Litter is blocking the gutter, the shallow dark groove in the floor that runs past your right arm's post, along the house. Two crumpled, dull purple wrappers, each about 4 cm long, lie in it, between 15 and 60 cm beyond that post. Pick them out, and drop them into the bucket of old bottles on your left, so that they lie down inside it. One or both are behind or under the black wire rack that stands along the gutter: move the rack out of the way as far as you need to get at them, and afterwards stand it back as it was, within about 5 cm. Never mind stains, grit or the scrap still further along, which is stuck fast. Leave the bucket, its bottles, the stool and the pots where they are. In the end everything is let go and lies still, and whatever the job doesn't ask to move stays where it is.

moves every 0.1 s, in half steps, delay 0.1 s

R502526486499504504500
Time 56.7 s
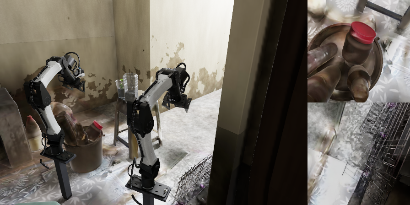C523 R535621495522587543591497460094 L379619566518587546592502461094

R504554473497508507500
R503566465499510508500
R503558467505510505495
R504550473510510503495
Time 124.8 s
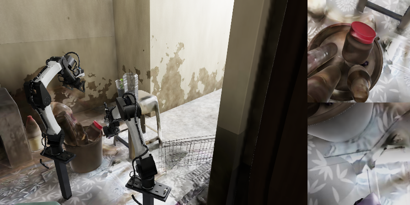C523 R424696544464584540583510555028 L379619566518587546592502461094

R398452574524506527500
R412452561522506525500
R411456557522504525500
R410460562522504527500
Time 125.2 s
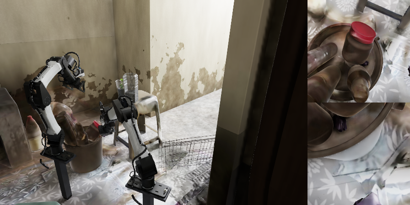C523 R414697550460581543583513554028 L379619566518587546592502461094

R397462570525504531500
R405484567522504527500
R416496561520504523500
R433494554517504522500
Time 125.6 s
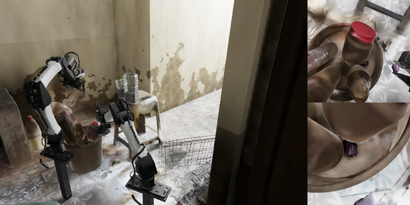C523 R403701557455576547583516554028 L379619566518587546592502461094

R445492551517504518500
R450482548517502518500
R450472548517502518500
R453470541516502516500
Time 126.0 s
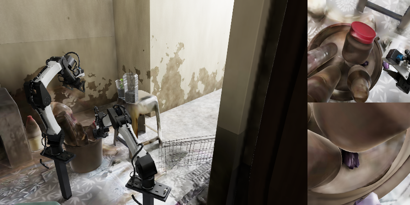C523 R399709561454575547583517553028 L379619566518587546592502461094

R459464534516502516500
R462464530514502514500
R462464528514502514500
R460464530514502514500
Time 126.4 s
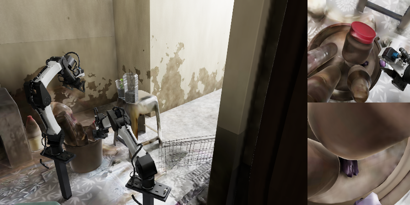C523 R398712563453575548583518553028 L379619566518587546592502461094

R462468528514500514500
R464472528514500512500
R465470525514500512500
R467464523514502512500
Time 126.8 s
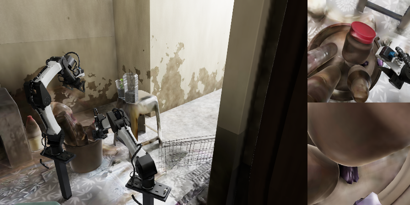C523 R396713564453574548583518553028 L379619566518587546592502461094

R469460521512502512500
R469460521512502512500
R470460518512500512500
R470462518512500510500
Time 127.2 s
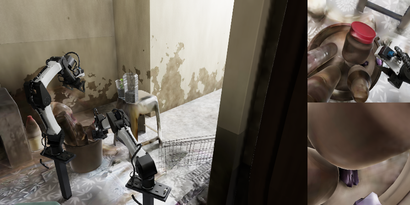C523 R395713565452573549583518553028 L379619566518587546592502461094

R474464516512500510500
R480470513509500509500
R491482509507502505500
R499490508
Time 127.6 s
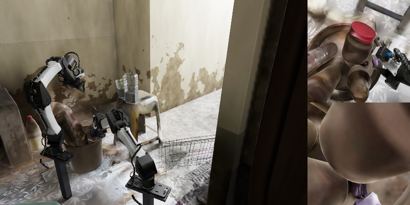C523 R392710566450570551582519554028 L379619566518587546592502461094

R501492506
R503494504
R502496502
hold
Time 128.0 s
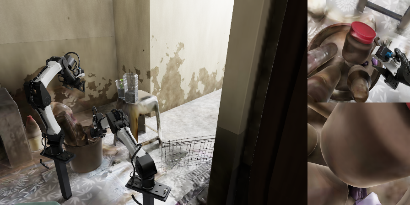C523 R392709567450569552582519554028 L379619566518587546592502461094

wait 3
R500498500500500500515
R502498500500500500515
R502498500500500500509
hold
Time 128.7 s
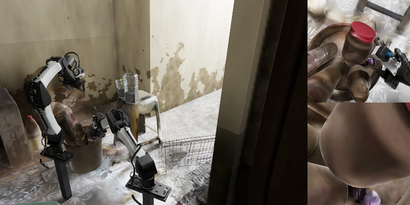C523 R392709567450569553582519554042 L379619566518587546592502461094

hold
hold
R523470478
R546442455
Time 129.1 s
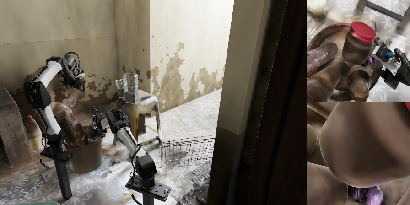C523 R392710567450569553582519554042 L379619566518587546592502461094

R559416445496514503500
R549374461501526510500
R541362478506540513500
R551382476500550512500
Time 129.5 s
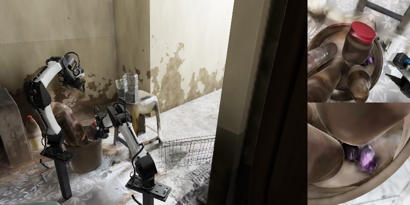C523 R401707557455574550585519549042 L379619566518587546592502461094

R562414465493554509500
R570434455487556508500
R582448454484556504506
R588450455482556503506
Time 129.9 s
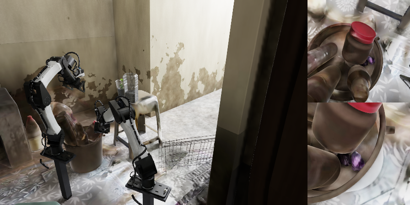C523 R408691554463571560593524528042 L379619566518587546592502461094

R571462463486544500500
R577470460484542500505
R586476455484542500500
R582482454482538499500
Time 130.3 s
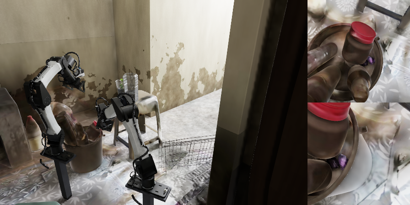C523 R417683551475572564596529505050 L379619566518587546592502461094

R589476459484540498500
R595474462484542498500
R599482461484540498500
R610486462483542496500
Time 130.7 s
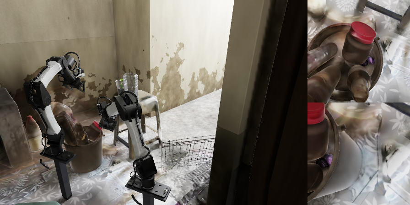C523 R426679546485576564593532484052 L379619566518587546592502461094

R612490461483542496500
R607492460481540497500
R609496460481540497500
R613498459482542499500
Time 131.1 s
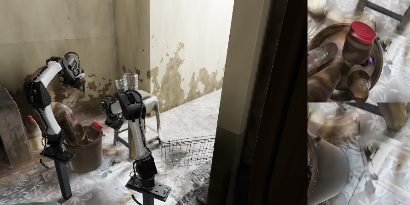C523 R438676544494578562589533468052 L379619566518587546592502461094

R613502457481540497500
R615506459481540497500
R615510459481540497500
R615514459481538497500
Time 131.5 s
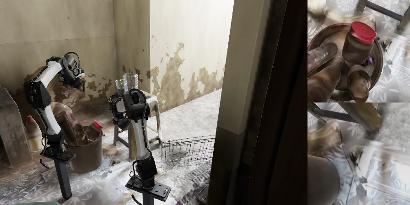C523 R453675542504581558578534448052 L379619566518587546592502461094

R615518459481538497500
R613520459482538499500
R613522459482538499500
R583516462484526498500
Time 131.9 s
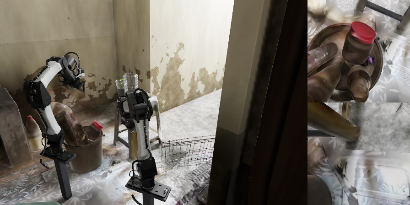C523 R469677542512584553566533432052 L379619566518587546592502461094

R579520462482526499500
R581524462482526499500
R593530460480530501500
R579530460480524501500
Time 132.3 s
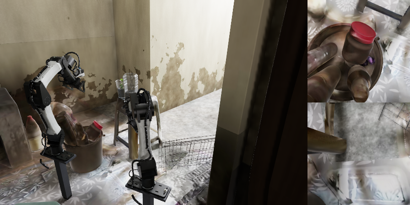C523 R479678542518585549557532424052 L379619566518587546592502461094

R575536461478524501500
R571546461478524503500
R577556458475526506500
R569560458474524504500
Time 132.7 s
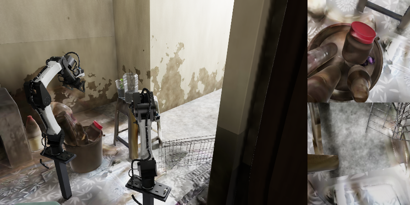C523 R493680542524586545543532416052 L379619566518587546592502461094

R557564459472520504500
R543562459475516506500
R537558462477514505500
R533552465479514505500
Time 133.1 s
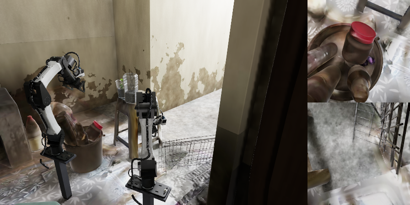C523 R503685541527589538533529410052 L379619566518587546592502461094

R530548467479512505500
R522542471481510505500
R518536473482508505500
R517532475484508504500
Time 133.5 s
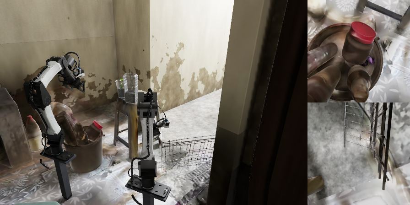C523 R507689540528590533527526407052 L379619566518587546592502461094

R515530478484506504500
R517530477484508504500
R513526480486506504500
R507520481486504504500
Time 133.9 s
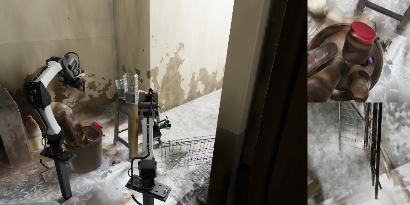C523 R510691539528591531524524406052 L379619566518587546592502461094

R504516483488502504500
R502516484488502504500
R501516482488502504500
R501516482488502502500
R501514482488500502500
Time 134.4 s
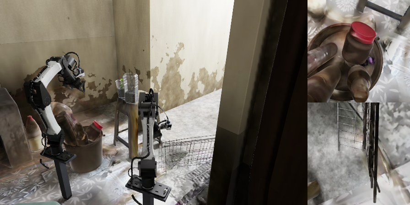C523 R510692540528591530523524406052 L379619566518587546592502461094

R500510484490500501500
R500506486492500501500
R501504490
R501504494
